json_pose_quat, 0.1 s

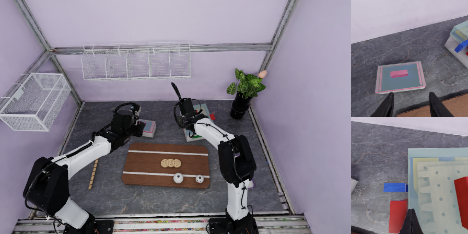R 492 -119 114, 66 10 -74, 16 -99 1, 0. L 438 114 164, 78 -25 -57, -32 -95 -3, 46. Camera -118 -63 881, 64 -1 -77, -2 -100 -1
{"right": {"position": [0.492, -0.119, 0.114], "rotation": [0.024, -0.930, -0.079, -0.357], "gripper": 0.000}, "left": {"position": [0.438, 0.114, 0.164], "rotation": [0.063, 0.874, -0.150, 0.458], "gripper": 0.046}}

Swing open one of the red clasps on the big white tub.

{"right": {"position": [0.483, -0.109, 0.110], "rotation": [0.033, -0.935, -0.085, -0.342]}}
